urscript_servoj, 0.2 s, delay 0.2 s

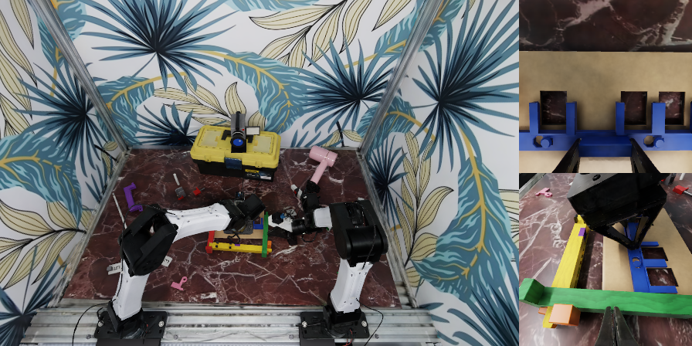R joints 7 109 47 -14 -59 -75, 289 -121 30, 0 86 -51, 100 0 0, 0. L joints -50 120 83 -38 -18 -48, 321 -4 27, 38 1 -93, 0 -100 -1, 43. Camera -109 -63 898, 62 -1 -79, 0 -100 2
servoj([0.1300, 1.9060, 0.8173, -0.2427, -1.0219, -1.3174]) # right
rq_move(255) # right
servoj([-0.8782, 2.0914, 1.4423, -0.6620, -0.3135, -0.8460]) # left
rq_move(134) # left

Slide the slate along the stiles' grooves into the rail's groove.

rq_move(254) # right
servoj([-0.8749, 2.0963, 1.4430, -0.6440, -0.3361, -0.8544]) # left
rq_move(166) # left
